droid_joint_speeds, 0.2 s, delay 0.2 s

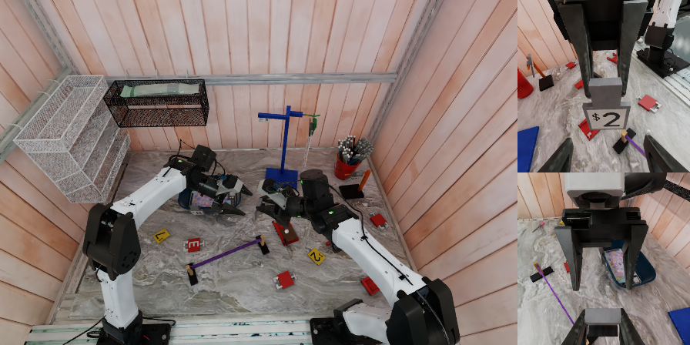R joints 22 71 54 -15 -39 -30, 296 -72 250, 37 83 -42, 93 -35 12, 27. L joints -26 113 97 -52 66 76, 316 -22 226, -28 -89 -37, -93 35 -14, 65. Camera -114 -51 893, 64 -2 -77, -3 -100 0

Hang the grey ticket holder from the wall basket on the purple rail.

[-0.01, 0.01, 0.03, 0.00, -0.02, -0.02, 0.76, 0.07, 0.03, 0.10, -0.22, 0.01, 0.17, 0.28]
